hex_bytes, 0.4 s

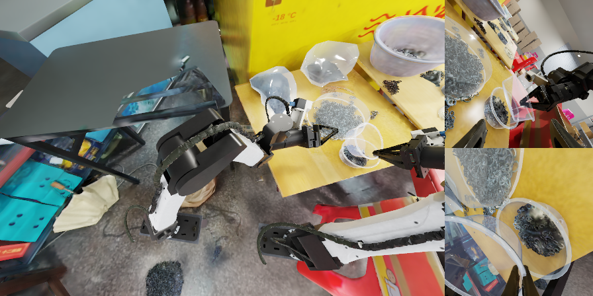R 442 466 187, -44 77 47, 50 64 -59, 6. L 277 415 250, 98 3 18, 13 -81 -57, 65. Camera 548, -10 89 45, 99 11 0

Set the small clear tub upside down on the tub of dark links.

7C87398A49548978EBF4F8008008008008008004B7
